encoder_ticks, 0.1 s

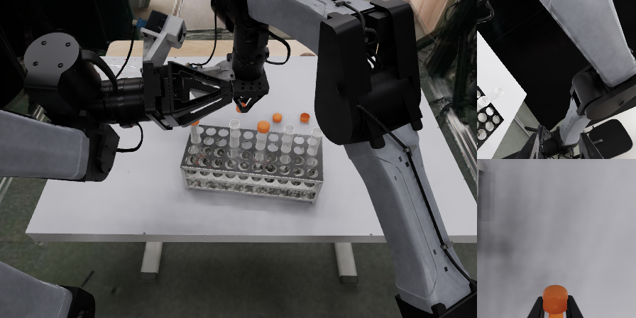R joints 27 143 132 -75 -2 -71, 439 5 59, 3 6 -100, 99 14 4, 20. L joints -5 87 29 72 80 -75, 270 36 245, 7 -100 4, -50 0 87, 36. Camera -56 14 549, 59 0 -81, 0 -100 0
2359,3675,3547,1191,2024,1238,20,1986,3035,2379,2868,2961,1198,36

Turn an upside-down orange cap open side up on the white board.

2365,3708,3545,1184,2044,1244,9,1990,3041,2371,2878,2968,1191,37
